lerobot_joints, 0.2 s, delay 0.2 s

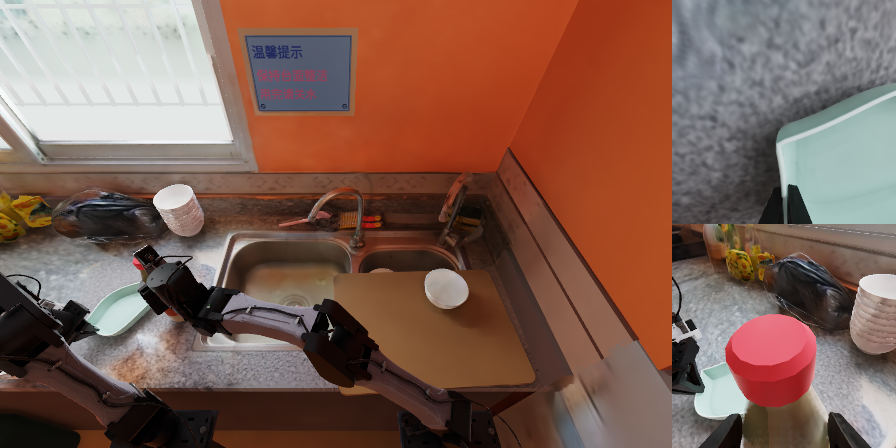R joints 72 147 133 -2 17 7, 275 359 207, 57 77 -27, 79 -61 -4, 53. L joints 58 110 71 -49 18 -4, 220 577 34, 26 -13 -96, 84 -45 29, 4. Camera -124 -66 818, 68 0 -73, 0 -100 0
{"right_j1.pos": 71.8, "right_j2.pos": 146.6, "right_j3.pos": 133.3, "right_j4.pos": -1.8, "right_j5.pos": 17.4, "right_j6.pos": 6.9, "right_grip.pos": 57, "left_j1.pos": 58.1, "left_j2.pos": 109.6, "left_j3.pos": 70.6, "left_j4.pos": -48.5, "left_j5.pos": 17.9, "left_j6.pos": -4.0, "left_grip.pos": 4}

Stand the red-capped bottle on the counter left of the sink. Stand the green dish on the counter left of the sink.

{"right_j1.pos": 72.4, "right_j2.pos": 147.5, "right_j3.pos": 132.0, "right_j4.pos": -1.4, "right_j5.pos": 21.2, "right_j6.pos": 8.4, "right_grip.pos": 13, "left_j1.pos": 58.1, "left_j2.pos": 109.6, "left_j3.pos": 70.6, "left_j4.pos": -48.5, "left_j5.pos": 17.9, "left_j6.pos": -3.9, "left_grip.pos": 0}
